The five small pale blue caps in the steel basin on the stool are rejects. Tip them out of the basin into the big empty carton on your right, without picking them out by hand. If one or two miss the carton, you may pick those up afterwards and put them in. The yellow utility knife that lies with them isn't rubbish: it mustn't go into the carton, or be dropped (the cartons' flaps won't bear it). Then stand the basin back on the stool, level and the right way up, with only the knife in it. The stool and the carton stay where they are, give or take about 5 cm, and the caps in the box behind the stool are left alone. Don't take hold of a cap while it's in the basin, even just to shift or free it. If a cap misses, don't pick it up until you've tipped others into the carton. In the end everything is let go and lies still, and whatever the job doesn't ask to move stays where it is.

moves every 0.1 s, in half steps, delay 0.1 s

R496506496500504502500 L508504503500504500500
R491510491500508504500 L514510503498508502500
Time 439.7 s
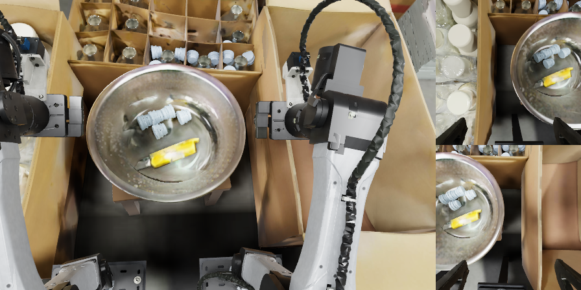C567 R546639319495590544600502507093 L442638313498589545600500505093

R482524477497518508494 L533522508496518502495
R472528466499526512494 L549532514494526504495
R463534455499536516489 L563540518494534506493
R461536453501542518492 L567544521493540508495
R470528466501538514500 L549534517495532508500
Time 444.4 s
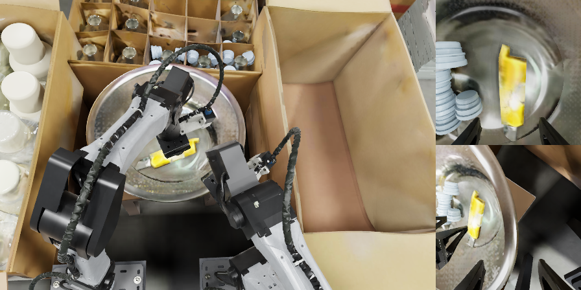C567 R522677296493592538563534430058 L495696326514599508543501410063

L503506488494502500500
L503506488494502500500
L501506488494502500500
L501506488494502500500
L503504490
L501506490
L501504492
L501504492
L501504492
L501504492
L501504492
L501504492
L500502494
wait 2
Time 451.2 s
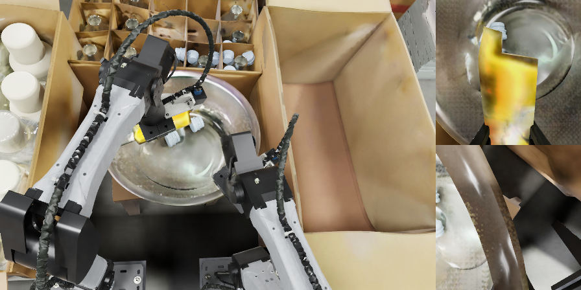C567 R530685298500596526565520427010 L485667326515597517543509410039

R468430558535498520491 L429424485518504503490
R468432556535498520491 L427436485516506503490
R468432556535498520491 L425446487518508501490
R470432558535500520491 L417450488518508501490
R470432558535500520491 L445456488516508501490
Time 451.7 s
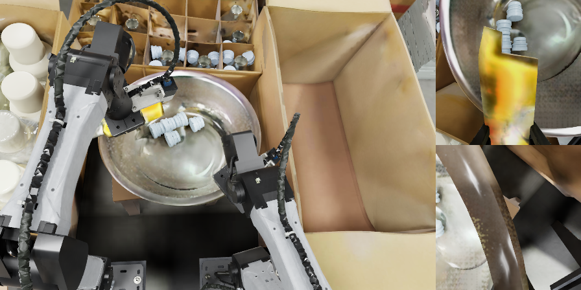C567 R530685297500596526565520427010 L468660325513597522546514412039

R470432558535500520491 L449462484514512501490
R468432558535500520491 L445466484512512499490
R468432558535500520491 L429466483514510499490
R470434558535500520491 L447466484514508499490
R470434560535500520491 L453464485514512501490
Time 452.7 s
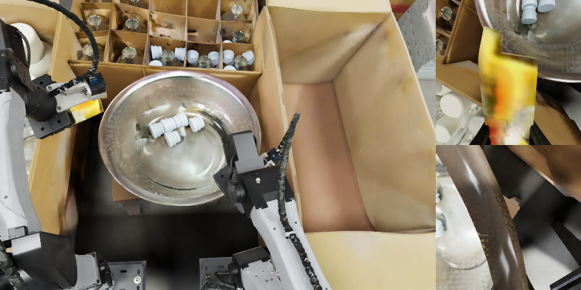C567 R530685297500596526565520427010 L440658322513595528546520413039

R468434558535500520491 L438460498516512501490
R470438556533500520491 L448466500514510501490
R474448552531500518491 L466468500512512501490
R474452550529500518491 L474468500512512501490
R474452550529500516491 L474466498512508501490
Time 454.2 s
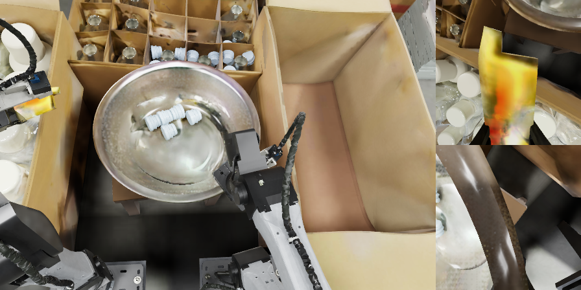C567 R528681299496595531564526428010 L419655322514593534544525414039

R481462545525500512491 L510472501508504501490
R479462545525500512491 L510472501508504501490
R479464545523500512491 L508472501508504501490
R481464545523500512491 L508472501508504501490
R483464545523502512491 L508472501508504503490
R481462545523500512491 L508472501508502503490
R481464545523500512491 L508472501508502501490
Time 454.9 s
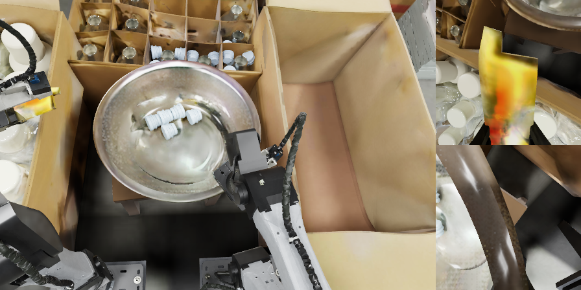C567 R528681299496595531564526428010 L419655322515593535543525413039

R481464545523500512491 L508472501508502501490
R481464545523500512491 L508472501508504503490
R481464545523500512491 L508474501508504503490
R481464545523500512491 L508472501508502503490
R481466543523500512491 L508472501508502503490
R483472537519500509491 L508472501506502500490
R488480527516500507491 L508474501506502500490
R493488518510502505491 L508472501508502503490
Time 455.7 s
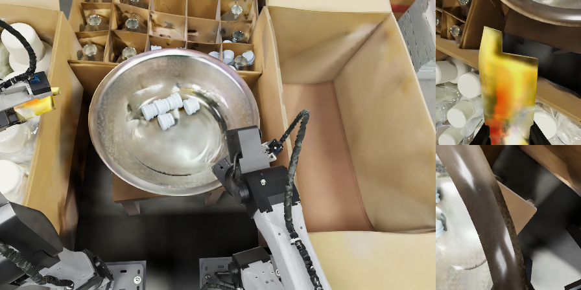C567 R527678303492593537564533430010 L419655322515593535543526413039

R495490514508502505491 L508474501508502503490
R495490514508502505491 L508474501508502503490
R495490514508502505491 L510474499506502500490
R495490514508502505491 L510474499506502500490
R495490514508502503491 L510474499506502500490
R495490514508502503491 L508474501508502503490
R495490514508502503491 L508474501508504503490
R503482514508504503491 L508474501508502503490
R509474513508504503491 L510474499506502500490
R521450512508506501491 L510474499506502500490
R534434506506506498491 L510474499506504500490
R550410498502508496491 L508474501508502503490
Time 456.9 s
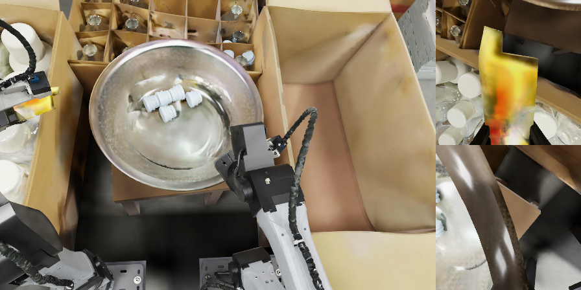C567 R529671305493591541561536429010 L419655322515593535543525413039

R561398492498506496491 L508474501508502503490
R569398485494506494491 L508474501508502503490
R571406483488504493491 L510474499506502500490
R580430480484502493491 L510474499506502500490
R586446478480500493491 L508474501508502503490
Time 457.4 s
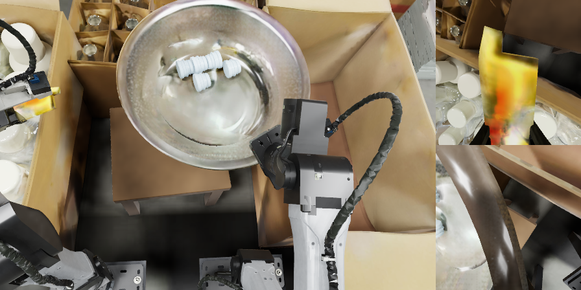C567 R545646307502588547553539425010 L419655322515593535543525413039

R584472480482498493491 L508476501508502503490
R573490483482496495491 L508476501506502502490
R563500488486492499491 L508476499506502500490
R533508492488488503491 L508476499506502500490
R532506500492488505491 L508476501508502503490
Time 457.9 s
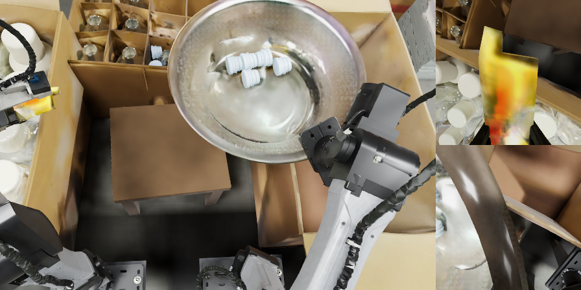C567 R566639305514590542549530418010 L419655322515593535543525413039

R542502503494492506491 L508476501508502503490
R556498506494494506491 L508476501508502503490
R544504507496496506491 L508476499506502500490
R544506507496494506491 L508476499506502500490
R548506507496494506491 L508476499506502502490
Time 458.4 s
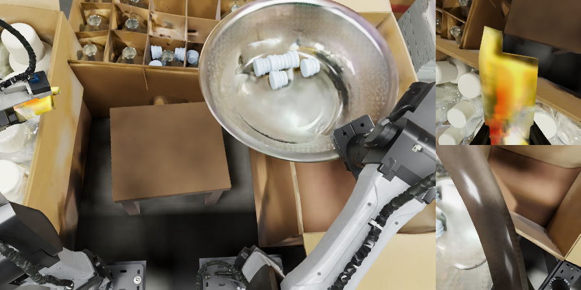C567 R579636305520590540549526417010 L419654322515593535543526413039

R561502512498494506491 L508478499506502502490
R545506511497496508491 L506478498506502502490
R545508511497498508491 L506478498506502502490
R547506511500496506491 L508478499506502502490
R559502514500498504491 L508478499506502502490
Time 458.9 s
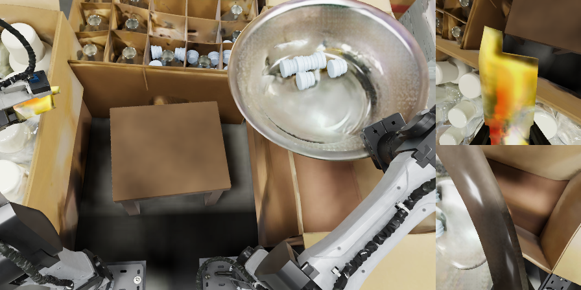C567 R593633306525589539549523416010 L419654322515592535543526414039

R541508509499498508491 L506478498506502502490
R545508511498500504491 L506478498506502502490
R551506512498498498491 L508478499506502502490
R551504512498498496491 L508478499506502502490
R563500513497502488491 L506478498506502502490
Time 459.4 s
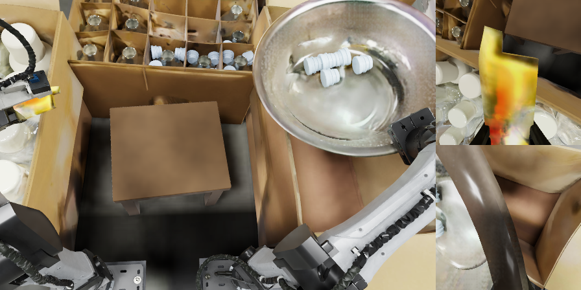C567 R605629307532587539548520415010 L419654322515592535543526414039

R576494509496506478491 L506478498506502502490
R557498510497504482491 L506478498506502502490
R563494511498504476491 L508478499506502502490
R569490511496506468491 L508478499506502502490
R581484512497508460491 L506480498506502502490
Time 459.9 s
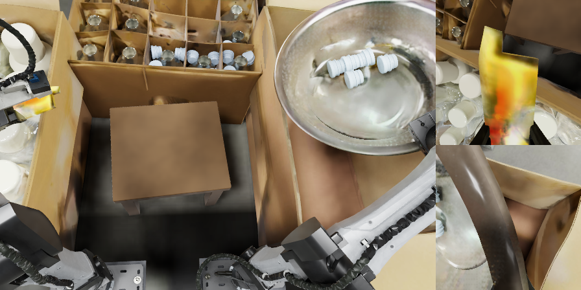C567 R616626307547581536549510413010 L419654322515592535543526414039

R591482512497510454491 L506482498
R585482512497510452491 L506482500
R575474511498510448491 L506482500
R560464508500510442491 L506482498
R544448505505512436491 L506482498
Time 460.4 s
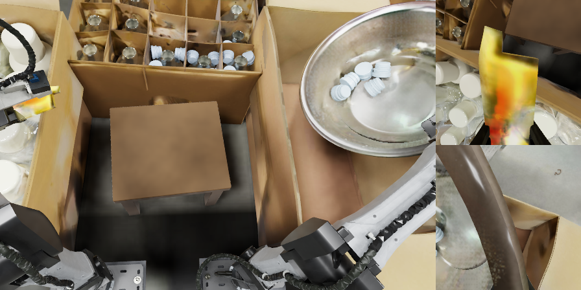C567 R631627309567569529547491412010 L419654322515592535543526414039

R528436508507510432491 L506482498
R519428511511510431491 L506482498
R519424511513512429491 L506482498
R522422508515514427491 L506484500
R518422503517514427491 L504490500
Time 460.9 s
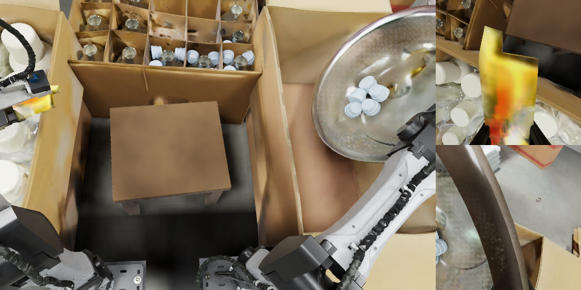C567 R631626311584547528544471415010 L419652322514592537542528414039

R514418499517516425491
R502416496519516423491
R490410495522516421491
R474408492524514421491
R463404489526514422491
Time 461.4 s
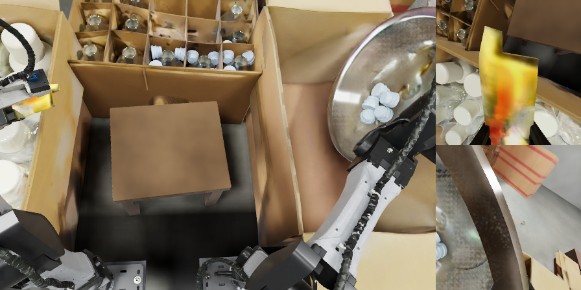C567 R630628315594520528535452419010 L419651322514592538542529414039

R453402483528514420491
R449402478532512422491
R460402469535514436491
R460402465536512442491
R463410463536512448491
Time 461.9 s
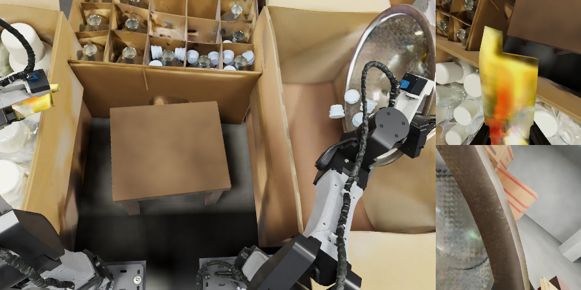C567 R624625319594490532519440423010 L419651322514592538542529414039

R460430465533510452491
R468452472529510464491
R472468476524508470491
R473478478520506473491
R471484478518506475491
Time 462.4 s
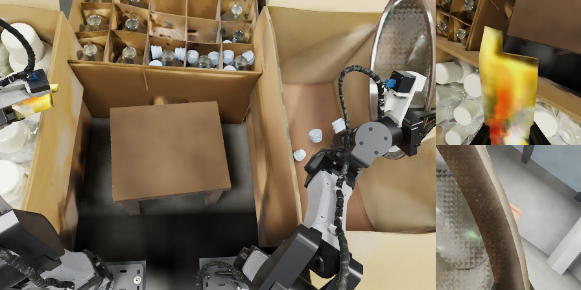C567 R619618318590469529505442419010 L419651322514592538542529414039

R473484478518504477491
R475484480518502479491
R475484480517502481491
R479486482517500485491
R481488485517498489491
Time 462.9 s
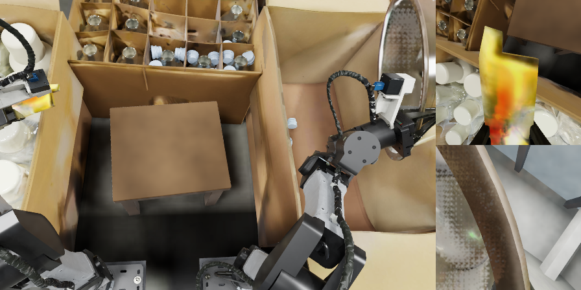C567 R617617317588461527498441419010 L419651322514592538542529414039

R483492485517498491491
R485496487517498493491
R487498489514498495491
R489500489514498495491
R489502489512498495491
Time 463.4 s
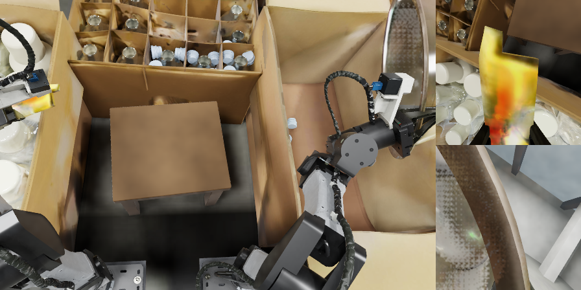C567 R616616317587458526497443418010 L419651322514592538542529414039

R489502489512498495491
R489500489512498497491
R489500487514498497491
R489500489514496497491
R489500489514496497491
R489502489514498497491
R489502489514498497491
R491502487514498497491
R491500487514498497491
R491500487514498497491
R495502486514498501491
R501502486514498505491
R513502485517498517491
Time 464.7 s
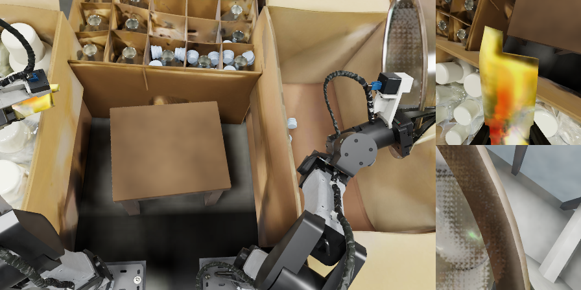C567 R616616317587458526497443418010 L419651322514592538542529414039

R527504482518498529491
R540498479521498540491
R548486469525502546491
R551484465529504550491
R550490467528504554491
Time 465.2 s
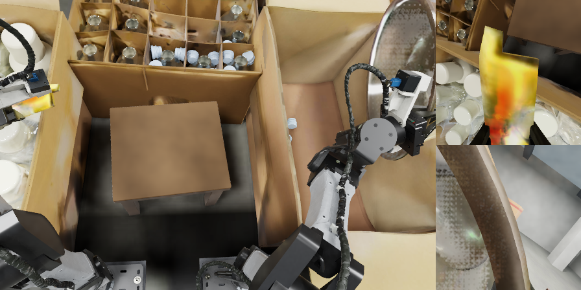C567 R624618317594479527511444418010 L419651322514592538542529414039

R548502471526504556491
R548512477524504560491
R537522481522502560491
R529526484522502560491
R521538489522502562491
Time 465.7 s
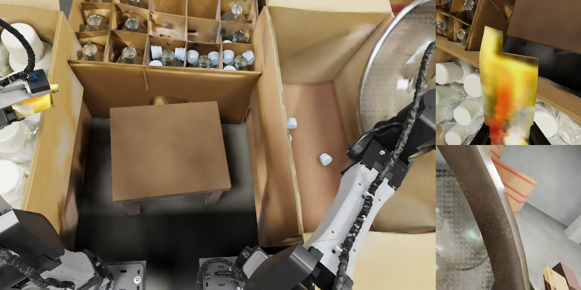C567 R633614313596508525526456414010 L419652322514592537542529414039

R513548493518502563491
R507552492516502563491
R501550488516504561491
R499548488516504561491
R499542488516506561491
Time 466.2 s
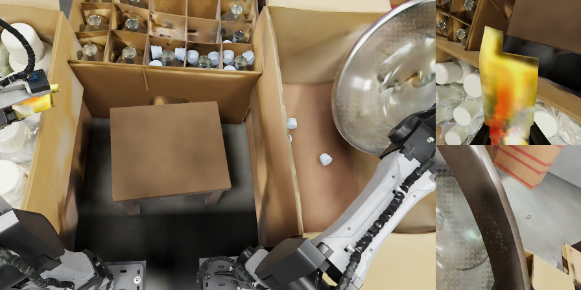C567 R634619311587541528542471414010 L419652322514592537542529414039

R491542489516506561491
R483544491514506561491
R461554491512504563491
R442562494509502565491
R422570494507500567491
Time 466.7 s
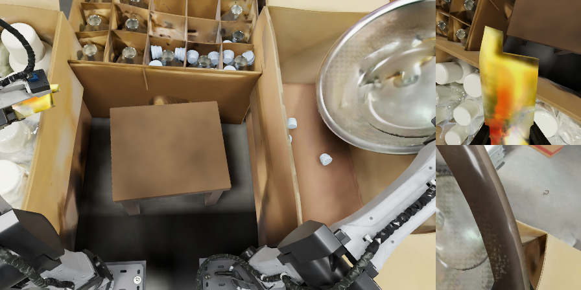C567 R632621309570564531548490413010 L419652322514592537542529414039

R412572496507500571491
R406572495507500571491
R404572497507500573491
R398572497505498569491
R392570496503498566491
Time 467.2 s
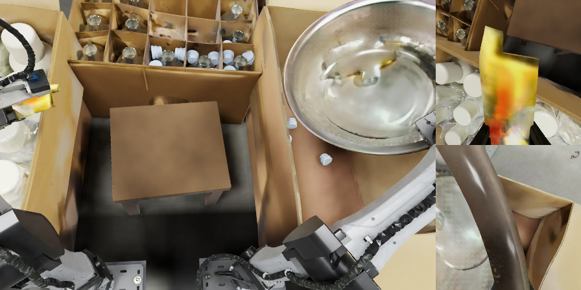C567 R617627308546581536551509414010 L419652322514592537542529414039

R410558498502498554491
R402554493501498548491
R390550492501496542491
R378546491501494540491
R368538491501492536491
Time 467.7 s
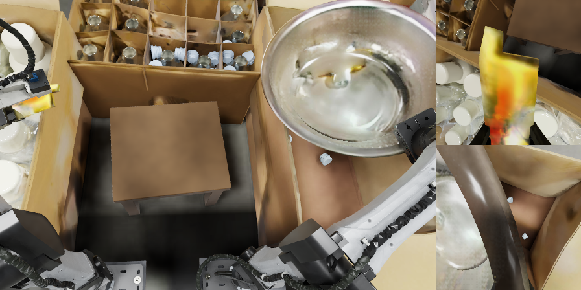C567 R605634307531588536549517415010 L419652322514592537542529414039

R368536491502492534491
R370540491500492532491
R398538491498496532491
R403540489496496532491
R401544489496498532491
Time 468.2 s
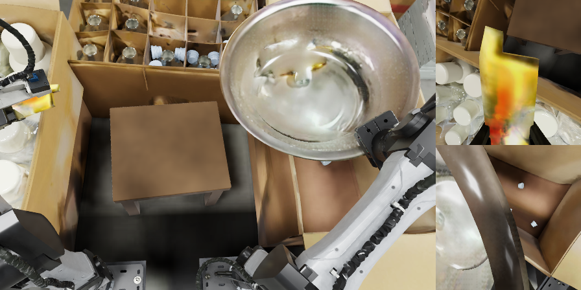C567 R587634307523589540553523419010 L419652322514592537542529414039

R387548486494496530491
R405540487494496526491
R409536486494498524491
R409538484492500526491
R399546483490500527491
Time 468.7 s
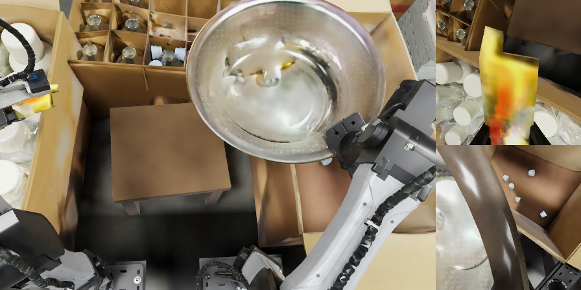C567 R571637306515590542556527422010 L419652322514592537542529414039

R417540484490498523491
R419544480488500521491
R419548478489502519491
R407554479489502519491
R431544483489500517491
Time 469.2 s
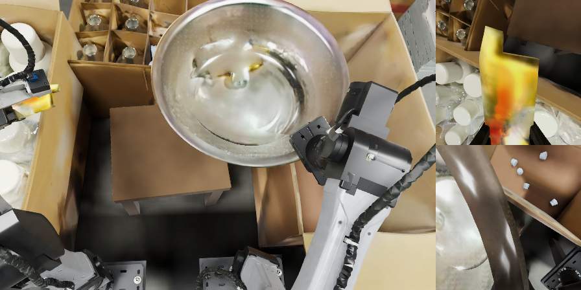C567 R554642305505591542559531425010 L419652322514592537542529414039

R443550488491502513491
R446562492493504512491
R436576491491504509491
R432582493493500510491
R442584498495502508491
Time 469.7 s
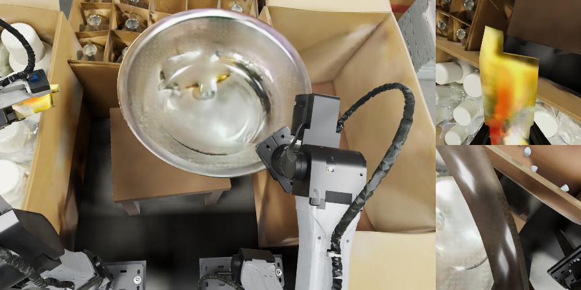C567 R540651303498592539561532427010 L419652322514592537542529414039

R454586505500504504491
R471564508500508502491
R471564510502506502491
R467566512504504500491
R457580511506502500491
